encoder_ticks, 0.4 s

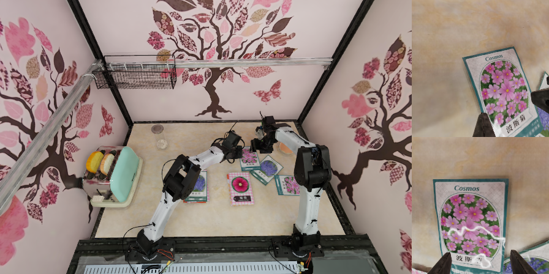R joints 7 122 99 -53 -12 7, 457 -212 61, 20 23 -95, 5 -97 -23, 63. L joints -42 135 107 -20 2 -34, 451 -106 56, 48 -47 -75, -25 -89 39, 0. Camera -129 73 881, 65 -1 -76, -2 -100 -1
2131,3438,3169,1450,1914,2128,63,1575,3580,3264,1826,2075,1656,0

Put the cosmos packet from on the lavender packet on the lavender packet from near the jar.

2134,3465,3146,1493,1929,2131,63,1575,3610,3247,1872,2068,1656,0
